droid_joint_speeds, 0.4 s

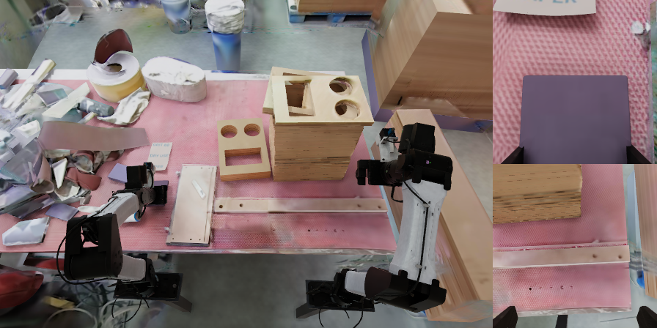R joints -13 78 98 -84 -5 -12, 276 -360 284, 46 -2 -89, 0 -100 2, 95. L joints 9 82 36 -13 3 3, 316 349 15, 50 3 -87, 8 -100 1, 72. Camera -137 -6 954, 54 2 -84, 5 -100 1

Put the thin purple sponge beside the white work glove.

[0.00, 0.00, 0.00, 0.00, 0.00, 0.00, 0.00, -0.01, 0.11, -0.05, 0.17, 0.00, -0.01, 0.29]
